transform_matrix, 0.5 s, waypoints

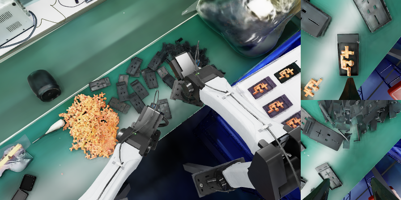R 318 -193 88, 14 -10 -99, -56 -83 1, 67. L 235 -9 51, 17 -14 -97, -61 -79 0, 1. Camera 152 -2 779, 27 -8 -96, -31 -95 0
right matrix: 0.821 -0.555 0.135 0.318 -0.547 -0.832 -0.097 -0.193 0.166 0.006 -0.986 0.088; gripper: 0.067
left matrix: 0.769 -0.615 0.175 0.235 -0.599 -0.789 -0.138 -0.009 0.223 0.001 -0.975 0.051; gripper: 0.001

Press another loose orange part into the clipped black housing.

right matrix: 0.821 -0.555 0.135 0.318 -0.546 -0.832 -0.098 -0.193 0.167 0.007 -0.986 0.088; gripper: 0.068
left matrix: 0.789 -0.611 0.063 0.249 -0.609 -0.791 -0.054 -0.015 0.083 0.005 -0.997 0.036
